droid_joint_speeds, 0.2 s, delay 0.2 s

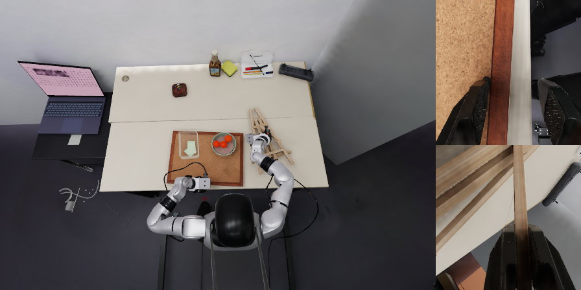R joints -81 -39 84 21 -23 58 48, 442 -208 113, 66 -43 -61, 73 18 66, 10. L joints -11 62 -23 -29 -6 26 -60, 189 117 23, 5 -57 -82, -100 2 -7, 43. Camera 30 41 1096, 33 1 -94, -2 -100 -2

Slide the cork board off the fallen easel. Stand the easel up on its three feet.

[0.22, -0.59, -0.07, -0.62, -0.01, -0.06, -0.16, 1.00, 0.64, 0.22, 0.29, -0.23, 0.00, -0.26, 0.19, 0.49]
